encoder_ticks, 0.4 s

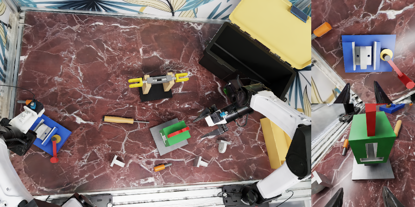R joints 11 113 69 -67 -58 -109, 250 -111 81, -36 80 -48, 93 35 -11, 59. L joints 40 90 67 -64 10 72, 236 462 105, 14 -10 -98, -55 -83 1, 36. Camera 153 197 857, 23 -18 -96, -4 -98 17
2173,3339,2836,1282,1387,805,59,2502,3068,2811,1322,2167,2868,36

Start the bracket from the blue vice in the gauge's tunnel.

2169,3318,2844,1316,1365,804,60,2502,3068,2811,1322,2167,2868,36
